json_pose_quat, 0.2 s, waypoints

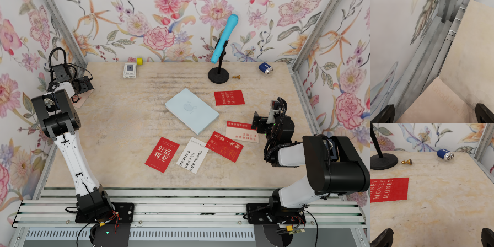R 374 -323 91, 95 -11 -31, -9 -99 7, 92. L 589 551 16, 67 22 -71, 41 -91 11, 92. Camera -134 17 823, 53 0 -85, 0 -100 0
{"right": {"position": [0.374, -0.323, 0.091], "rotation": [0.053, 0.809, -0.017, 0.586], "gripper": 0.092}, "left": {"position": [0.589, 0.551, 0.016], "rotation": [0.030, -0.898, -0.215, -0.383], "gripper": 0.092}}

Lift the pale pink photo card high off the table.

{"left": {"position": [0.579, 0.547, 0.014], "rotation": [0.012, -0.916, -0.193, -0.352]}}
